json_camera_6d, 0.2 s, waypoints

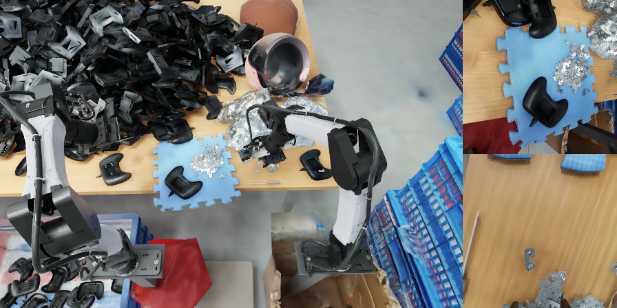R 111 27 985, -24 53 81, -35 -83 44, 25. L -318 -41 795, 44 9 89, 87 -29 -40, 84. Camera 886, 1 -55 -84
{"right": {"position": [0.111, 0.027, 0.985], "rotation": [-0.905, 0.175, -0.387, -0.348, -0.828, 0.440], "gripper": 0.025}, "left": {"position": [-0.318, -0.041, 0.795], "rotation": [-0.221, -0.953, 0.205, 0.871, -0.288, -0.397], "gripper": 0.084}}

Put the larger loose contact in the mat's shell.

{"right": {"position": [0.105, 0.029, 0.987], "rotation": [-0.903, 0.177, -0.392, -0.355, -0.822, 0.445], "gripper": 0.024}, "left": {"position": [-0.318, -0.041, 0.795], "rotation": [-0.221, -0.953, 0.206, 0.872, -0.288, -0.396], "gripper": 0.084}}
